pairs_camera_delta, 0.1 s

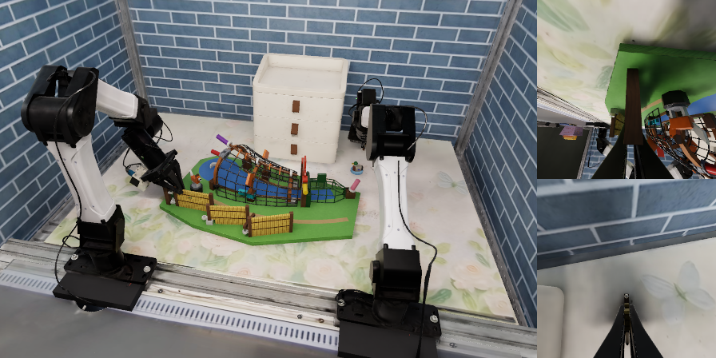R 333 -135 1267, 26 15 95, 93 22 -29, 6. L -236 26 985, 53 75 40, 26 -59 76, 8. Camera 704, 0 -79 -62

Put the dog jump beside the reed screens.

R: position x=-1 y=-5 z=-10 rotation rx=-1.6 ry=-0.1 rz=+0.2 grip=-6 | L: position x=-4 y=+5 z=+1 rotation rx=-0.8 ry=-0.8 rz=+1.1 grip=+15
